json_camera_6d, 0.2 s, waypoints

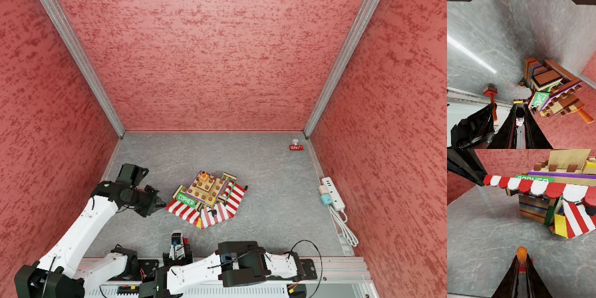R -166 351 767, -8 -46 89, 100 -2 8, 10. L -240 218 776, 46 39 80, 41 -89 20, 11. Camera 893, 1 -63 -77
{"right": {"position": [-0.166, 0.351, 0.767], "rotation": [0.018, -0.890, -0.456, 0.996, -0.021, 0.081], "gripper": 0.010}, "left": {"position": [-0.240, 0.218, 0.776], "rotation": [-0.785, -0.237, 0.573, 0.412, -0.890, 0.197], "gripper": 0.011}}

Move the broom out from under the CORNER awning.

{"right": {"position": [-0.166, 0.354, 0.770], "rotation": [-0.003, -0.889, -0.458, 0.997, -0.036, 0.063], "gripper": 0.000}, "left": {"position": [-0.240, 0.218, 0.776], "rotation": [-0.785, -0.237, 0.573, 0.412, -0.890, 0.197], "gripper": 0.000}}
